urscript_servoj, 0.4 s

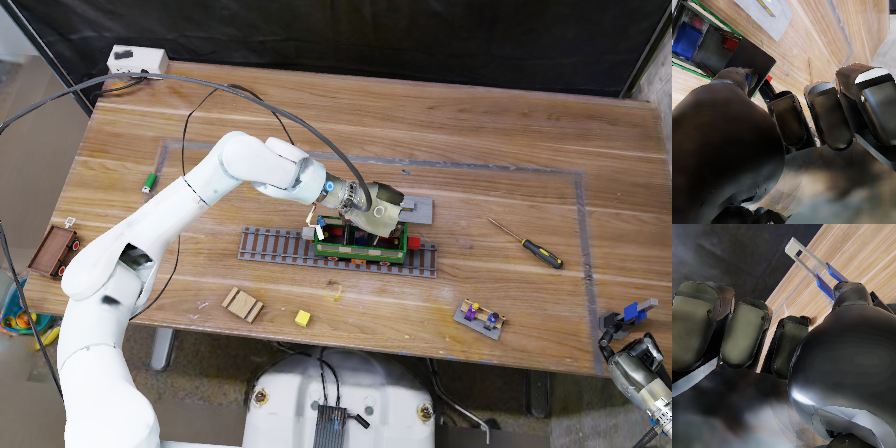R joints -120 -45 40 -94 -137 -27 -51, 343 -546 122, 85 -31 -43, -32 -95 4, 39, tips 33 -133 245, 35 -183 246, 32 -137 144, 51 -142 133, 63 -144 118. L joints 1 35 55 -94 76 -63 -3, 502 -43 177, 41 -10 -91, -2 -99 10, 3, tips -36 159 229, -37 169 229, -17 148 143, 1 156 132, 19 161 122. Camera 32 1 1135, 43 4 -90, 9 -100 0
servoj([-2.0887, -0.7816, 0.6944, -1.6376, -2.3856, -0.4740, -0.8965]) # right
rq_move(149) # right
set_thumb([0.033, -0.133, 0.245]) # right
set_index([0.035, -0.183, 0.246]) # right
set_middle([0.032, -0.137, 0.144]) # right
set_ring([0.051, -0.142, 0.133]) # right
set_little([0.063, -0.144, 0.118]) # right
servoj([0.0119, 0.6149, 0.9657, -1.6450, 1.3232, -1.1076, -0.0608]) # left
rq_move(248) # left
set_thumb([-0.036, 0.159, 0.229]) # left
set_index([-0.037, 0.169, 0.229]) # left
set_middle([-0.017, 0.148, 0.143]) # left
set_ring([0.001, 0.156, 0.132]) # left
set_little([0.019, 0.161, 0.122]) # left

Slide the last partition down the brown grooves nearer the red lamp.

rq_move(142) # right
servoj([0.0443, 0.6557, 0.9667, -1.6423, 1.3885, -1.0498, 0.0858]) # left
rq_move(255) # left
